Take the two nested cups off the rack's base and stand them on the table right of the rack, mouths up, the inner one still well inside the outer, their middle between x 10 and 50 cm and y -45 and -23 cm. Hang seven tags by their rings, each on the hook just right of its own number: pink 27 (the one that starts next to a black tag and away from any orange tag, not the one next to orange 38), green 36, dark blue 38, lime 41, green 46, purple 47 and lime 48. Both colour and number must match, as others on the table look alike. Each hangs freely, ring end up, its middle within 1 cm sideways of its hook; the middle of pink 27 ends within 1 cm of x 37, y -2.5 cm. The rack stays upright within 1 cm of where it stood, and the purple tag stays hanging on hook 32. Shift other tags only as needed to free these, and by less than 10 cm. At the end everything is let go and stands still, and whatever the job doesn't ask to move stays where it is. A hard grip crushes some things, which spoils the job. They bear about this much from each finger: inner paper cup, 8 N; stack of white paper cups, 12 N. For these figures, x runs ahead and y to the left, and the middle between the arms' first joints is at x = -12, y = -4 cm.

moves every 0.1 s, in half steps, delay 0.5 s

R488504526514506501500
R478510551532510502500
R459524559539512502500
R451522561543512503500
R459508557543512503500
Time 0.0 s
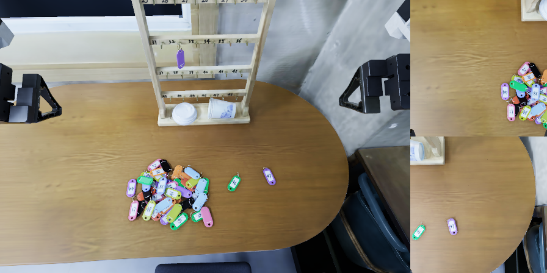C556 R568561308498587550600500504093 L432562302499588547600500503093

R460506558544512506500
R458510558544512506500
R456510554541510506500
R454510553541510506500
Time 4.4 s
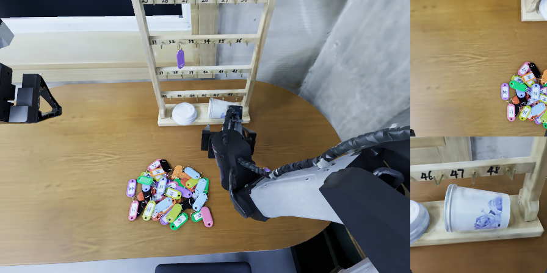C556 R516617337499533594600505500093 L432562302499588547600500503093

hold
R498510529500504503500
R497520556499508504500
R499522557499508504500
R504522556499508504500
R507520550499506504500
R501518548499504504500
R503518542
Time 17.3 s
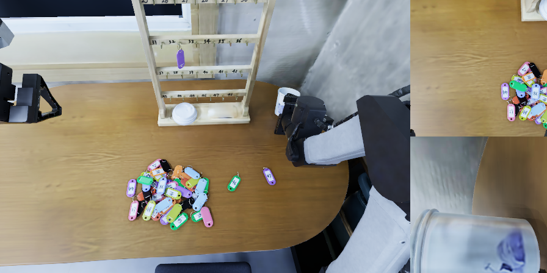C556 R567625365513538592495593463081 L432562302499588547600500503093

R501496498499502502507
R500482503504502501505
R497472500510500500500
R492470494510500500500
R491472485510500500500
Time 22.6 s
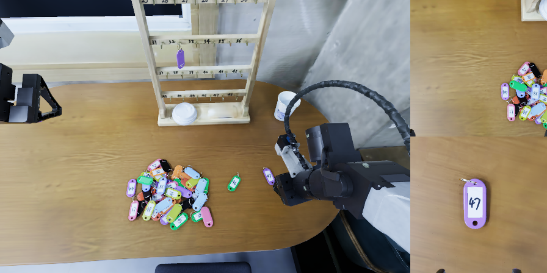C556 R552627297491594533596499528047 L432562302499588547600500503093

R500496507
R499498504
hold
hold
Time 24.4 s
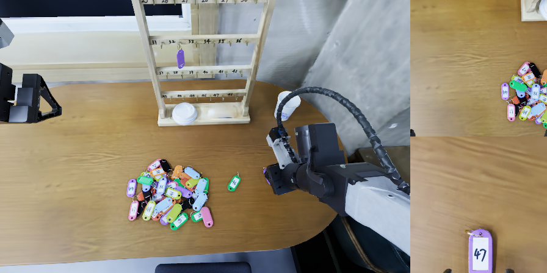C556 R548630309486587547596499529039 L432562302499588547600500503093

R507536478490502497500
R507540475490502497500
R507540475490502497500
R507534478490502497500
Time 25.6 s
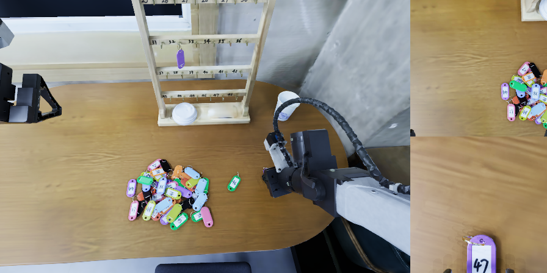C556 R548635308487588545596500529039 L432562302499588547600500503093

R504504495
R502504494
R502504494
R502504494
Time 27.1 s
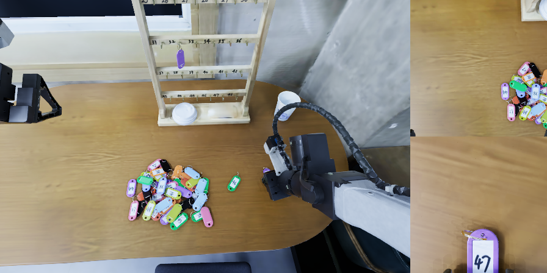C556 R548637306487589544596500529038 L432562302499588547600500503093

R501504496497500498492
R504504495497500498492
R502502497498500499492
R502502497498500499495
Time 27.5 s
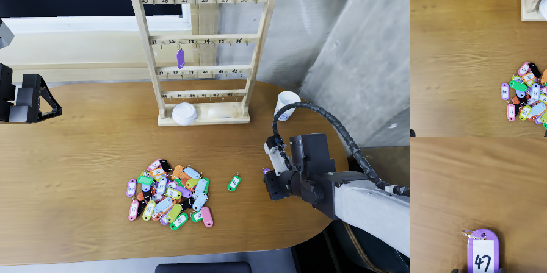C556 R548637306487589544596500529028 L432562302499588547600500503093

R502502497498500499495
R501502498498500499506
hold
hold
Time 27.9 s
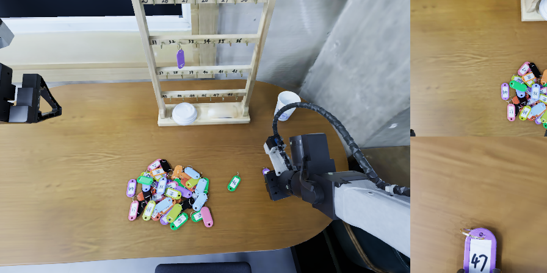C556 R548637306487589544596500529021 L432562302499588547600500503093

hold
hold
hold
hold
hold
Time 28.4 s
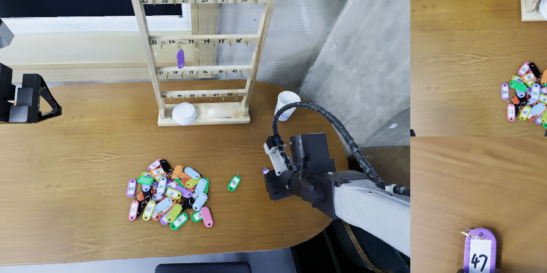C556 R548637306487589543596500529021 L432562302499588547600500503093

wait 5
R506480489494502498500
R507460481490502497500
R509440505506504489500
R505424539526502482500
R494416574546498477500
R482412592556496473500
R477412598562496472500
R475408604566496473500
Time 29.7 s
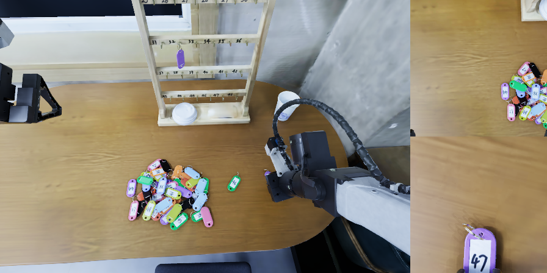C556 R550637301492593535596498527021 L432562302499588547600500503093

R473408608570498475500
R471410604570496475500
R467416601568496474500
R467418596565496474500
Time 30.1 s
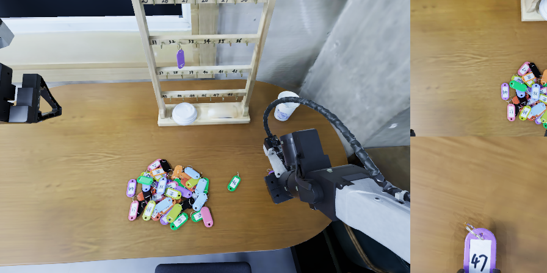C556 R551632304507590544592478531021 L432562302499588547600500503093

R465420592565494474500
R463416587565494474500
R458414587564494476500
R454410586564494476500
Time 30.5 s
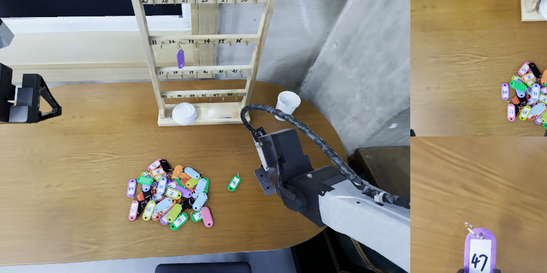C556 R548627313520576561584455528021 L432562302499588547600500503093

R452406585564494476500
R449402582564492476500
R445398581562494475500
R440392580561496476500
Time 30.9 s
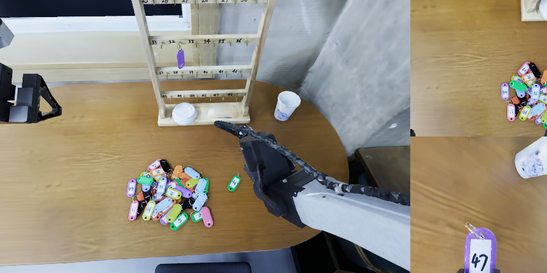C556 R546625321531559574571433524021 L432562302499588547600500503093

R431384583561498476500
R429380579560502481500
R442388562555502492500
R451398548547502501500
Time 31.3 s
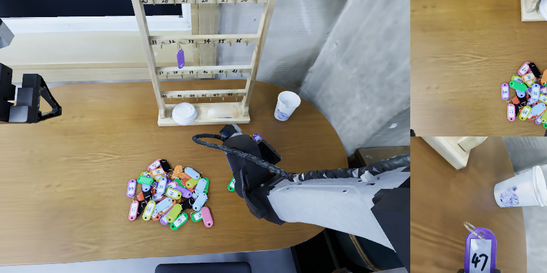C556 R542623329538540583552416517021 L432562302499588547600500503093

R456410537541500509500
R452420536537498511500
R453430532533498513500
R459436527532496514500
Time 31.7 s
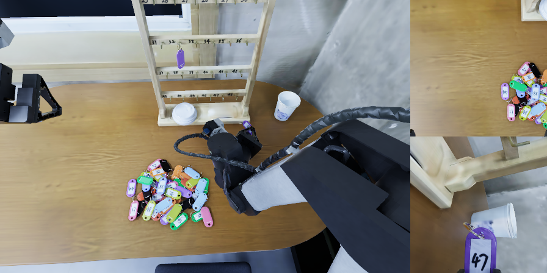C556 R534619338542522588534406507021 L432562302499588547600500503093

R463438525531496516500
R464440523529496518500
R463442522528494516500
R463442522528494516500
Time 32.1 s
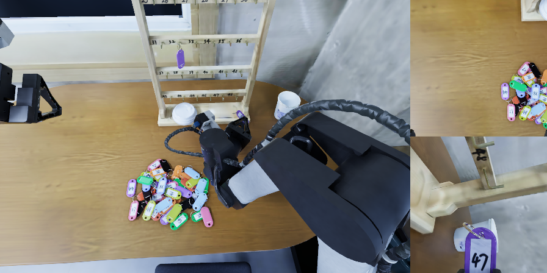C556 R530615342545512589527404499021 L432562302499588547600500503093

R465444519527494518500
R471444515527494518500
R475444513527494521500
R479444511527494521500
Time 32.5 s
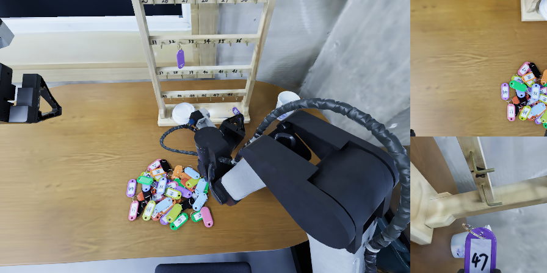C556 R527614345546508589524403496021 L432562302499588547600500503093

R479446511524494521500
R477446513524494521500
R477446513524494521500
R480450510523494520500
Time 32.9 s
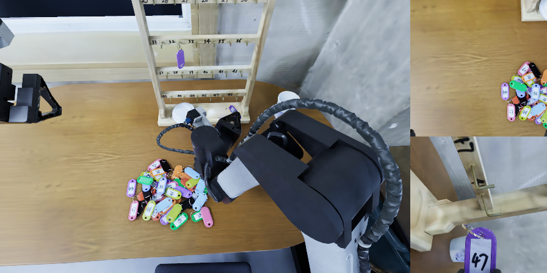C556 R525613345546507589523403495021 L432562302499588547600500503093

R485458506519494517500
R492466504517494513500
R495472504514496511500
R496478502510498507500
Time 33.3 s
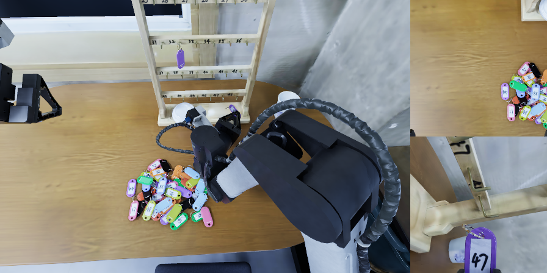C556 R524612346546505589524403493021 L432562302499588547600500503093

R499488502
R499492502
R499494502
R500496500
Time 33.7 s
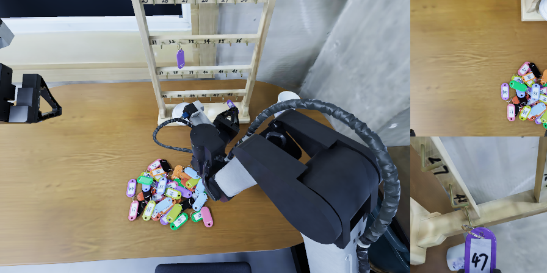C556 R523609347544502590529405488021 L432562302499588547600500503093

hold
hold
hold
hold
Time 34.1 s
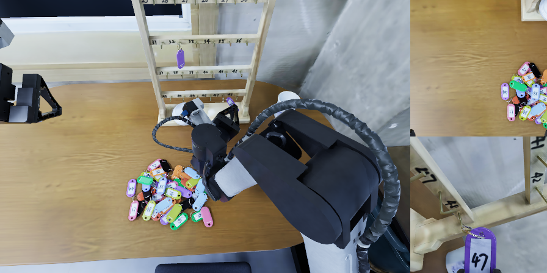C556 R523607347544501590532406485021 L432562302499588547600500503093

hold
hold
hold
hold
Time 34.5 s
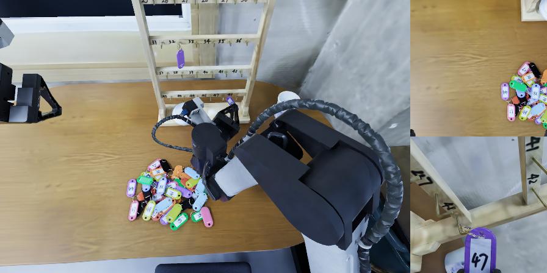C556 R523607347544500590532406485021 L432562302499588547600500503093

R500500510
R499500517498498499500
R499500522
R501504518
R504508518
R510510520
R510512523
R510514520497504498500
R509518515495504496500
R507522510494502495500
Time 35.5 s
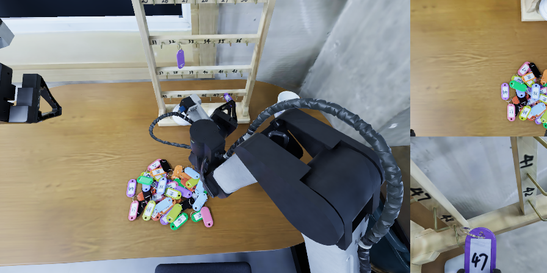C556 R521605349542500591533407485021 L432562302499588547600500503093

R508528506492502494500
R509528505494502495500
R509528505494502495500
R509528505494502495500
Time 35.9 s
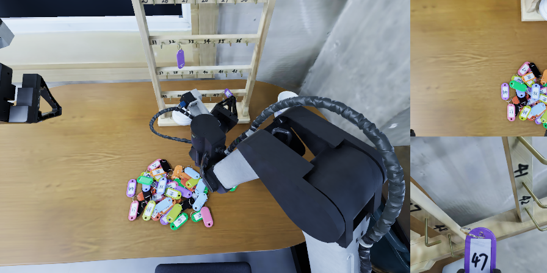C556 R521603352542499591534408483021 L432562302499588547600500503093

R508526506494502495500
R505522504495502496500
R502514501
hold
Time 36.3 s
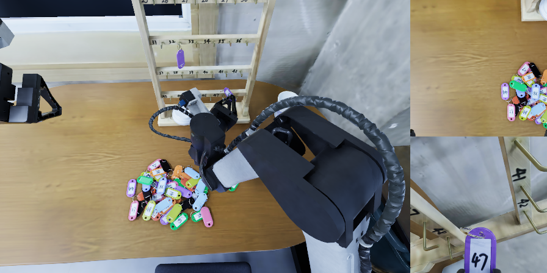C556 R521603352542499591534407483021 L432562302499588547600500503093

hold
hold
hold
hold
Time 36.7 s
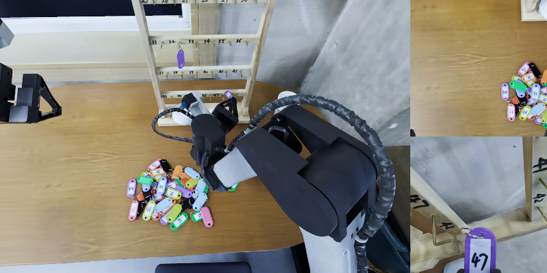C556 R522606352543501590532406486021 L432562302499588547600500503093

hold
R500502500
R500504500
R500508500
R500508500
R500508500
R500506500
R500508500
R501510498
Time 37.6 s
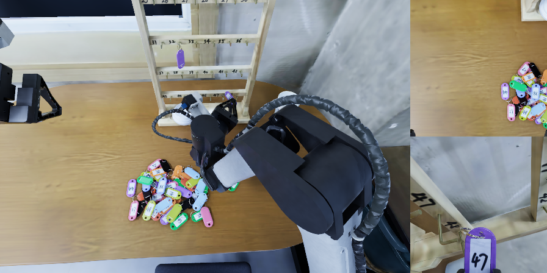C556 R522607352543501590531406486021 L432562302499588547600500503093

R501506498
R501506498
R501508498
R501508498
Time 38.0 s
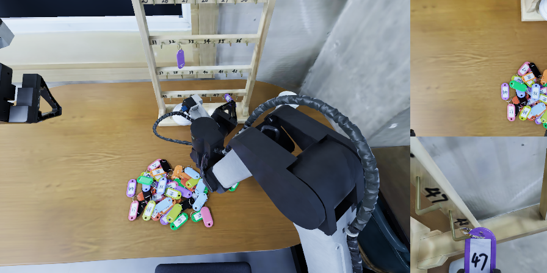C556 R522610352543501590531406487021 L432562302499588547600500503093

R501506498
hold
R500494500
R500494500
